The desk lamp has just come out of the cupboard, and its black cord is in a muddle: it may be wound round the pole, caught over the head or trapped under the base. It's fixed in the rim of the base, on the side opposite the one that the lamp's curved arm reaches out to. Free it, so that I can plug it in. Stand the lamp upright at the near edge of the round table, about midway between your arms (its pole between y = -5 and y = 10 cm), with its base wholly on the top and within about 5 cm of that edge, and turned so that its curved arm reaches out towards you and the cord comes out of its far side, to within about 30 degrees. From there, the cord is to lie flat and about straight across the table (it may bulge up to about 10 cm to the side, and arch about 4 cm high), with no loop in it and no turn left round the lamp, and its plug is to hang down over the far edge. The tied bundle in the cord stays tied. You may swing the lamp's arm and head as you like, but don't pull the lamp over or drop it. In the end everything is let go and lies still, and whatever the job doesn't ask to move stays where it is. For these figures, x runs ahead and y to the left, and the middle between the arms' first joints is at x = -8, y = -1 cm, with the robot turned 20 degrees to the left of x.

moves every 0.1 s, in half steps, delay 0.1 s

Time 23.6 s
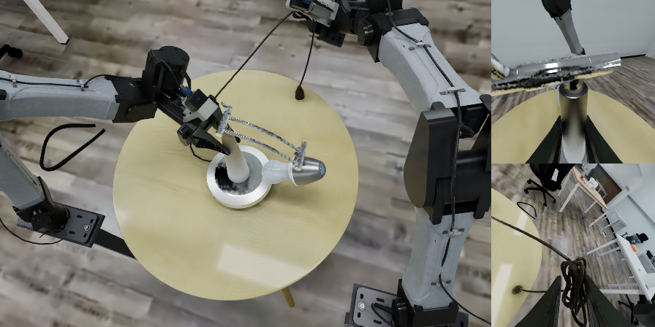C565 R509636398437543565534440572034 L472650327577522440439499421031

L498530502
L498528500496500501490
L498524500
L496520501
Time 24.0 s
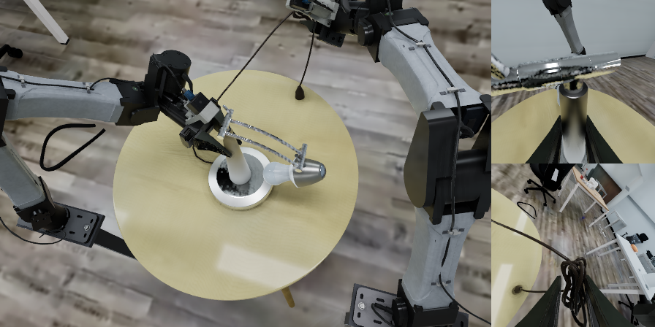C565 R509636398437543565534440572034 L472652327577521440439500421031

L496520501
L496520501
L496520501
L496520501
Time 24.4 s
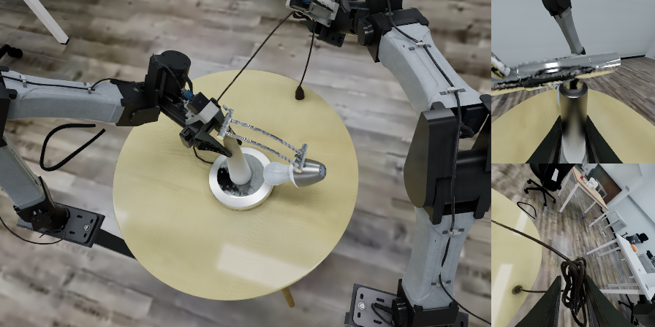C565 R509636398437543565534440572034 L472652327577521440439500421031

L496520501
L498520500
L498518502499498504490
L498518502499496506490
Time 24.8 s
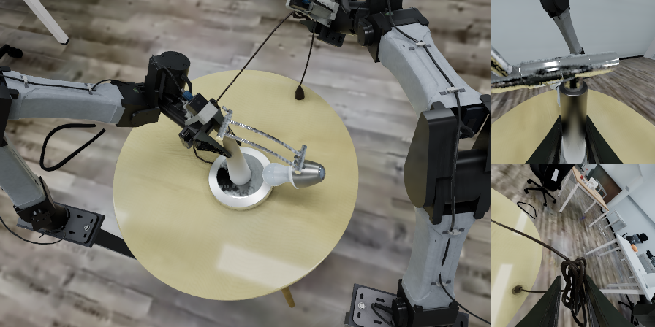C565 R509636398437543565534440572034 L472652327577520439438500422031

L498518502499496506490
L498516502499496506490
L500516502499496506490
L501516504499496506490
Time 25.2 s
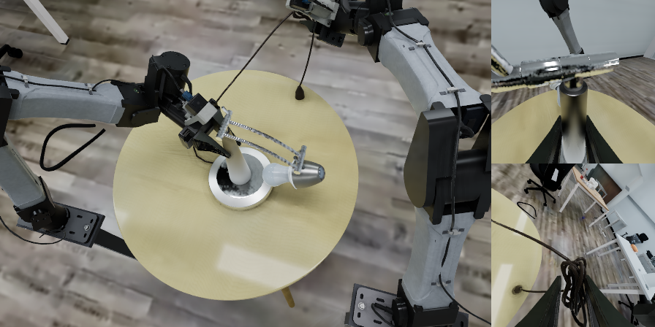C565 R509636398437543565534440572034 L472652327577520439438501422031

L501516504499496506490
L501514504499496506490
L501514504499496506490
L501514504499496506490
L501514504499496504490
L501512504499496504490
L501514504497496507490
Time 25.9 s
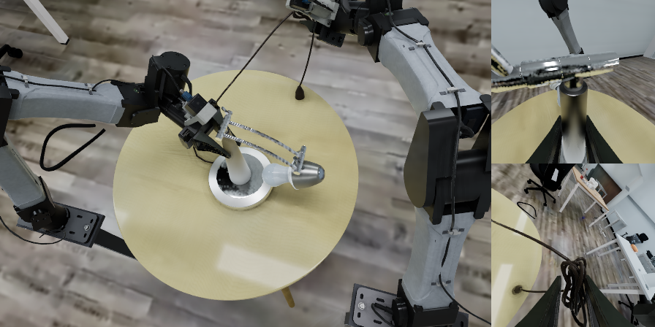C565 R509636398437543565534440572034 L471652327577520439437501422031

L501512504497496507490
L501512504499496504490
L501512504499496504490
L501512504499496504490
L501512504499496504490
L501512504499496504490
L503512504499496504490
L500510502497496505490
L500510502497498505490
